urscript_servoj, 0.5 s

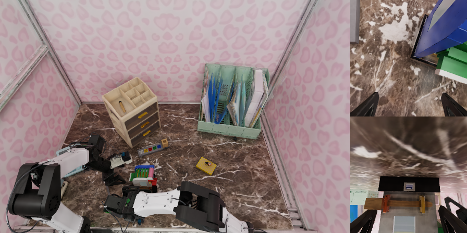R joints 80 125 86 -41 47 -105, 195 98 55, 73 -1 -68, 0 100 -2, 95. L joints -2 93 48 -42 33 67, 257 203 51, 2 -54 -84, -94 -29 16, 89. Camera -103 -57 912, 63 2 -77, 1 -100 -1
servoj([1.4034, 2.1748, 1.4957, -0.7241, 0.8118, -1.8246]) # right
rq_move(2) # right
servoj([-0.0308, 1.6204, 0.8323, -0.7255, 0.5744, 1.1742]) # left
rq_move(19) # left

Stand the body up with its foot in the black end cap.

servoj([1.4041, 2.1601, 1.4946, -0.7146, 0.8383, -1.8258]) # right
rq_move(0) # right
